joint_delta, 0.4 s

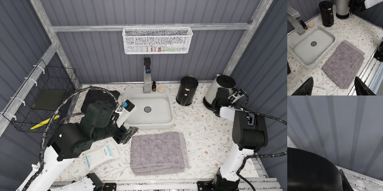R joints -9 111 63 21 53 28, 451 -517 139, 39 -88 -27, -92 -38 -10, 15. L joints -44 58 86 -66 5 3, 177 115 355, 51 -59 -63, -76 -65 1, 69. Camera -124 64 888, 64 -1 -77, -2 -100 -1

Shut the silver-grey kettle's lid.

R504513492490521505485 L500500500500500500501
